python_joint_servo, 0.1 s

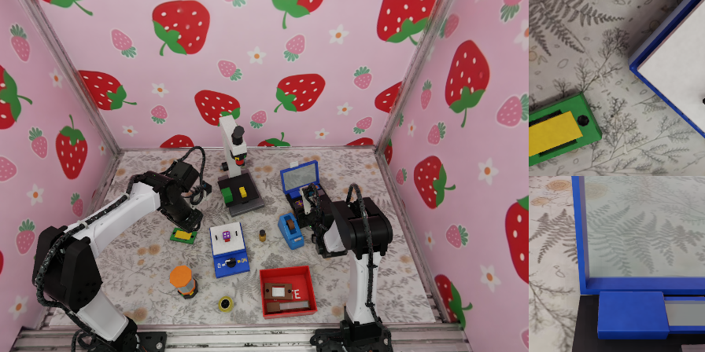R joints 9 120 35 64 -13 -5, 445 -203 21, 87 35 -35, 38 -93 0, 41. L joints -25 97 79 -63 2 10, 307 155 123, 14 -10 -98, -58 -81 0, 42. Camera -141 -67 884, 64 -1 -77, -2 -100 -1
right.servo_j([0.150, 2.093, 0.616, 1.109, -0.230, -0.083])
right.gripper.move(0.041)
left.servo_j([-0.443, 1.692, 1.380, -1.092, 0.028, 0.173])
left.gripper.move(0.042)

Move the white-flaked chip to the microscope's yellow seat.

right.servo_j([0.136, 2.047, 0.603, 1.077, -0.251, -0.092])
right.gripper.move(0.042)
